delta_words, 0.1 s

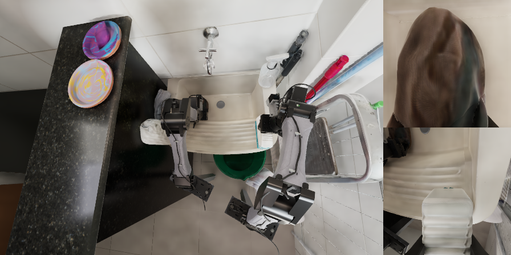R 125 764 170, -29 95 9, 95 30 -5, 38. L -191 1053 343, 4 93 36, 99 0 -10, 58. Camera 876, -23 95 23, 97 23 0

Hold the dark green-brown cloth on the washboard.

R right 0 tipaway 0 close 38 L left 1 up 3 near 2 tipaway 0 close 41
